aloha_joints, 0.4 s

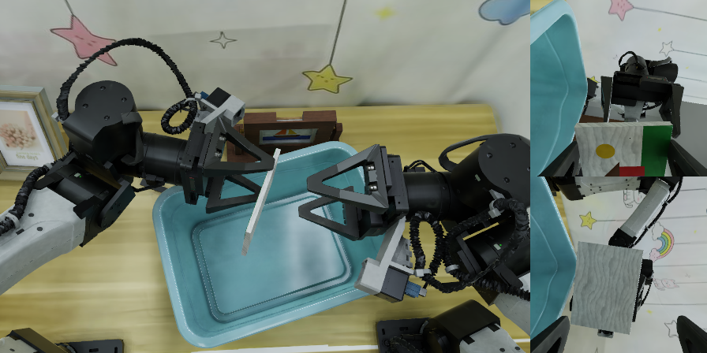R joints 20 52 30 20 -68 -89, 178 -79 289, 3 100 -1, 5 1 100, 94. L joints -33 86 48 30 71 -91, 215 -21 261, -25 -97 -5, 14 -9 99, 79. Camera 59 -5 726, 32 -5 -95, -6 -100 3
[-0.578, 1.507, 0.840, 0.521, 1.240, -1.589, 0.84, 0.347, 0.913, 0.527, 0.350, -1.191, -1.555, 1.00]

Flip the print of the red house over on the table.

[-0.577, 1.509, 0.883, 0.604, 1.302, -1.559, 0.64, 0.413, 1.001, 0.542, 0.448, -1.224, -1.569, 1.00]
